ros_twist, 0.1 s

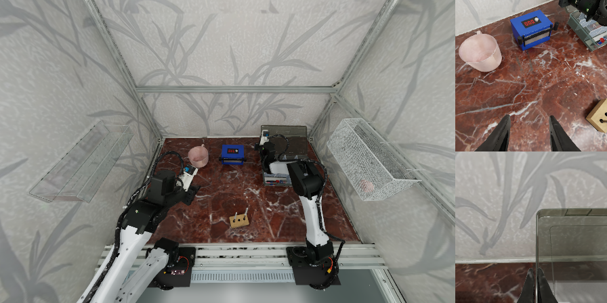R 621 -158 127, 100 -1 -5, -1 -100 -2, 2. L 238 201 224, 66 -39 -64, -51 -86 -1, 40. Camera -45 55 798, 63 1 -77, 0 -100 -1

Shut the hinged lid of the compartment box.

right_twist: {linear: {x: 0.036, y: 0.000, z: -0.011}, angular: {x: 0.00, y: 0.03, z: 0.00}}
right_gripper: {position: 0.000}
left_twist: {linear: {x: 0.000, y: 0.000, z: 0.000}, angular: {x: 0.00, y: 0.00, z: 0.00}}
left_gripper: {position: 0.040}
